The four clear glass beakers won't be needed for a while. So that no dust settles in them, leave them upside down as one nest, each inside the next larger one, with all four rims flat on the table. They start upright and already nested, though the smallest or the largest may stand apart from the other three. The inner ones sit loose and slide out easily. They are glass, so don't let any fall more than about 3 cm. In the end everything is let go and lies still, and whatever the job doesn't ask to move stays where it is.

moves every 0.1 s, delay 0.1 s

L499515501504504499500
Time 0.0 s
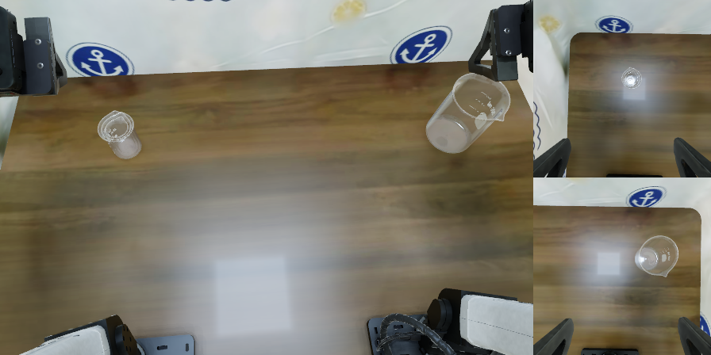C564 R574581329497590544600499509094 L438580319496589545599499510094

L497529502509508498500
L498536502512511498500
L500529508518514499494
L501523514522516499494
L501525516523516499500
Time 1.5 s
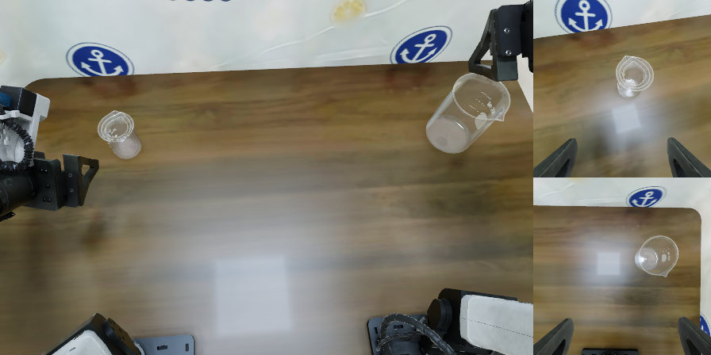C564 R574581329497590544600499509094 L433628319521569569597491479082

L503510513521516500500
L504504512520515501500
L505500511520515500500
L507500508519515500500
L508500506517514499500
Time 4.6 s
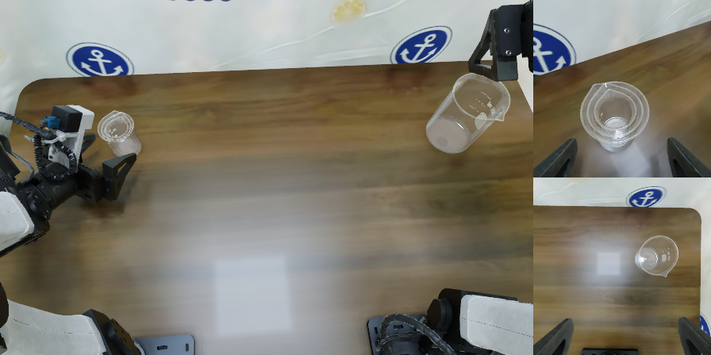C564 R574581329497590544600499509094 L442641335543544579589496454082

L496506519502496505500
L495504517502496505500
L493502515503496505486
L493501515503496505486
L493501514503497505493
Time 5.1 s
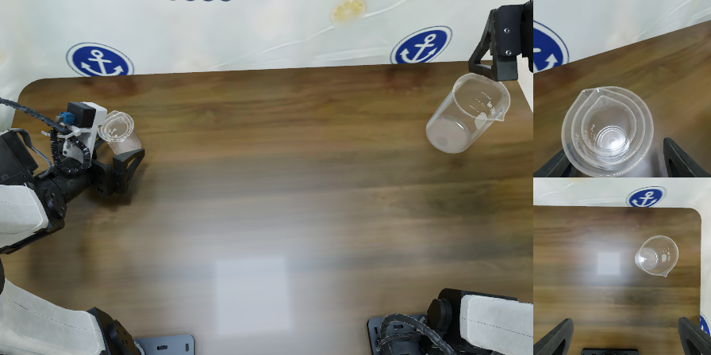C564 R574581329497590544600499509094 L444644338544544578588495454069

L495501514503498505500
L495501514502498504500
L493500514503497505500
L491497513503497505500
L489495513504497505500
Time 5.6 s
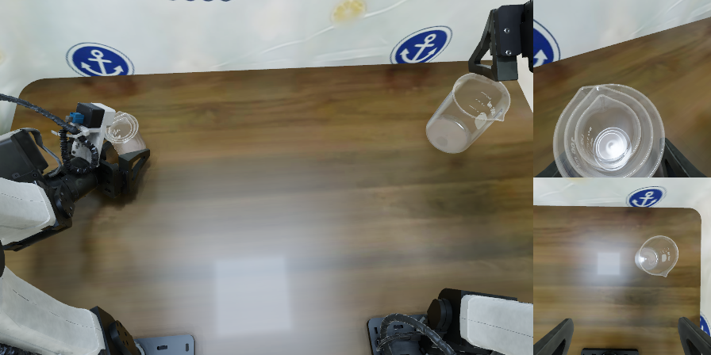C564 R574581329497590544600499509094 L446646339545545577588493453068

L488494513504497505500
L488494513504497505500
L488494513504497505500
L490495510504497505500
L493497506503497504500
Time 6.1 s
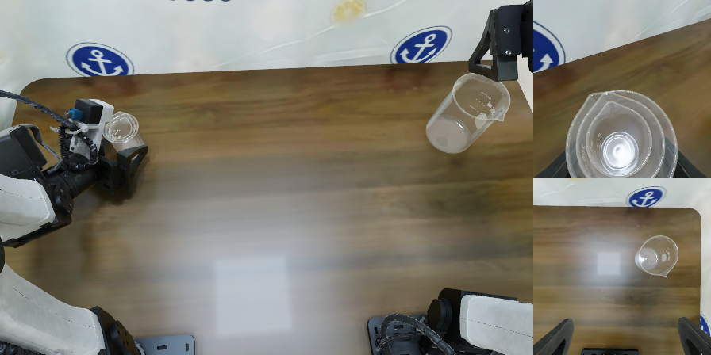C564 R574581329497590544600499509094 L444645341543545579589497454068

L496499503501498502500
L498500501
hold
hold
hold
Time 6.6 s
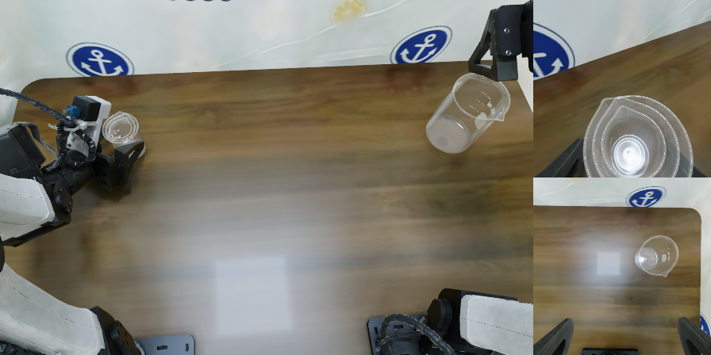C564 R574581329497590544600499509094 L443645342540545580590499456068

L501501500500501500477
L501500500500501500477
L501500500500501500489
L501500500500501500495
L501500500500501500495
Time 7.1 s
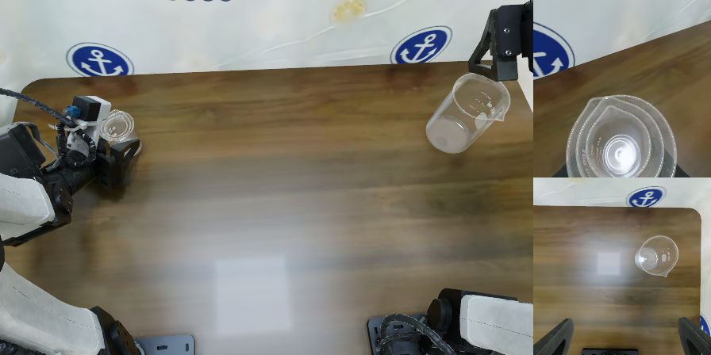C564 R574581329497590544600499509094 L443645342540545580590499456051

L501500500500501500495
L504505491492502500505
L507510483484503501500
L511503476479506505500
L513497470475508508500
L514496468475511511500
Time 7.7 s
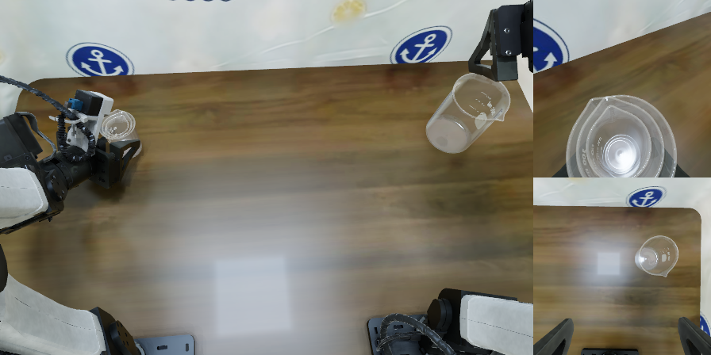C564 R574581329497590544600499509094 L445644340542556571588496452051

L513495470478513513500
L514499468479514514500
L514499466479515514500
L513497466481516515500
L512494468482516515500
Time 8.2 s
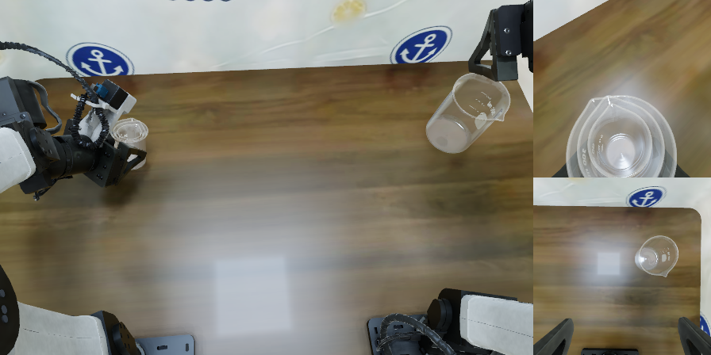C564 R574581329497590544600499509094 L449642334541578548579496439051

L512493467483517516500
L512493467484517516500
L511493466485517517500
L509493466485516517500
L508493467486516518500
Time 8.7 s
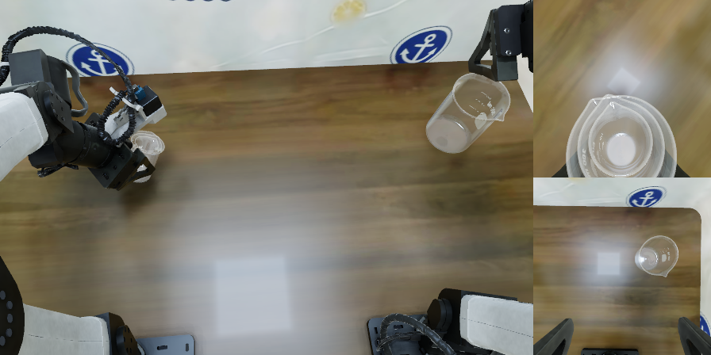C564 R574581329497590544600499509094 L455642326532591525565498424051

L507493468487515519500
L506493468487514520500
L505492469487513520500
L502491470488512521500
L501492471489511522500
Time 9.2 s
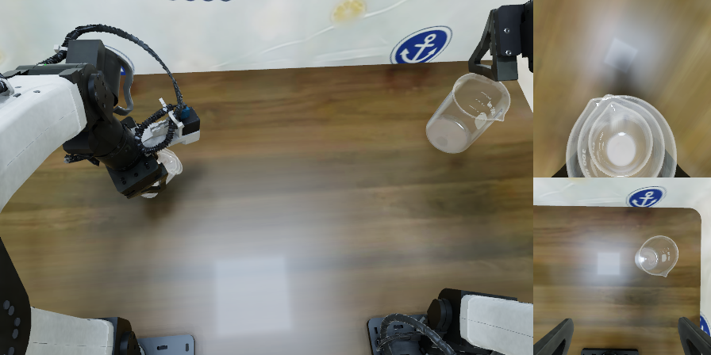C564 R574581329497590544600499509094 L461641319514599507549499413051

R488509502498498505483 L498494473489509522500
R476518505496496511483 L496495476490506521500
R466525506494495515492 L493495479491504519500
R461529507493494517483 L493500480491502519500
R460530508493494517483 L493505480490502520500
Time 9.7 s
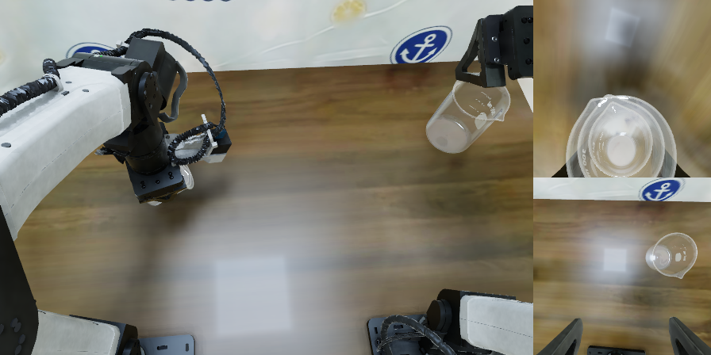C564 R567587329487591538599508514069 L465640315493600501536503407051

R462530508493494516491 L493506481491502520500
R462530507492494515482 L491505483491500519500
R462530507492494516483 L488504486492498518500
R462530506492494516492 L487503488492498518500
R462531505492494516483 L488502488492498516500
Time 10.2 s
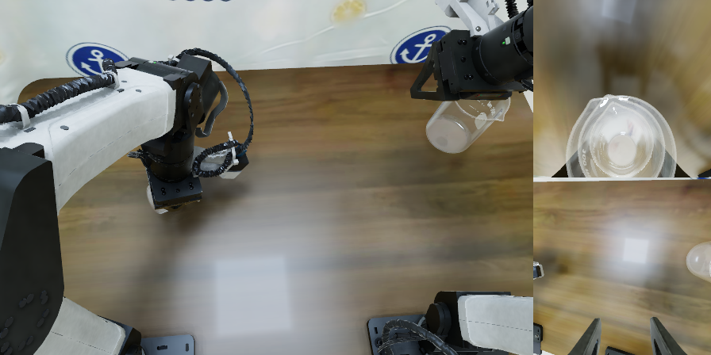C564 R554602331469592525594526521040 L467645313476597494532502405051

R460530504491494516483 L488501487493499514500
R461529503491494516492 L488499487493499513500
R460530502491494516482 L489498487493499511500
R460530500490493517483 L490498488493500509500
R462528500490493516492 L490498487494500508500
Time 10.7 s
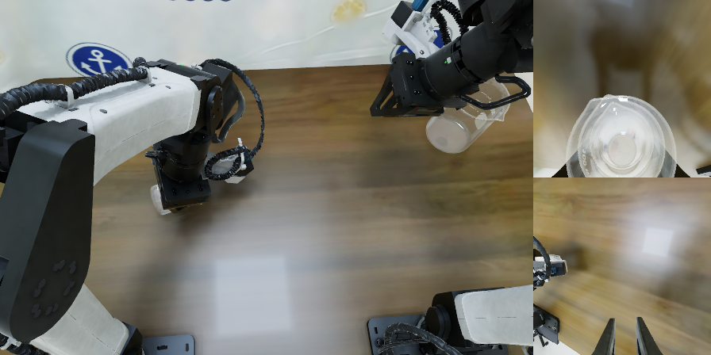C564 R542613332456589512588540525010 L467647314470595492532502405051

R462528499490492517490 L490498487494500507514
R461528496489492517490 L490497487494500506513
R465524494490492516500 L490497487494499506508
R464524492488492517500 L490497487494499506500
R463525491487491518500 L490497487494499506500
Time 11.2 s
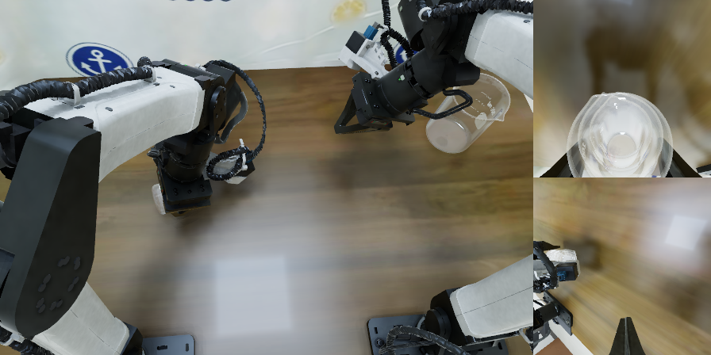C564 R531625333443582498579556526000 L467647313468595492532502405063

R470519490488492516500 L490497487495500506500
R470520490487493516500 L497496492497502497500
R469519491486494517500 L504496497500503489500
R461520489489496516500 L507495500503504482500
R455518488492499513500 L509493501507504476500
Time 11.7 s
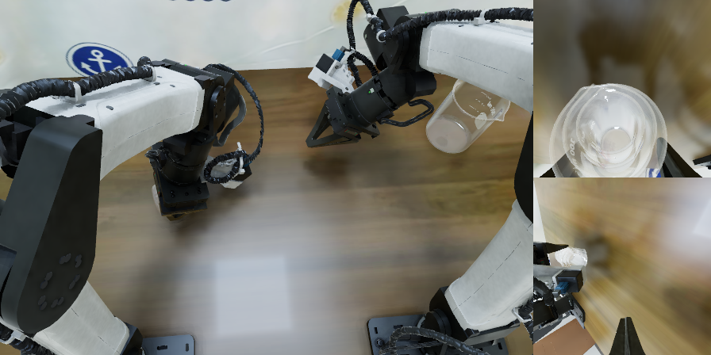C564 R520637332433571482568570523000 L466646311469594488532499405063

R462507489496501510500 L509494502507504479500
R462505489495502509500 L511495504509505476500
R462506488495502509500 L513497505510505473500
R460509485494502509500 L512496505511505470500
R459510482493501509500 L514494507513505469500
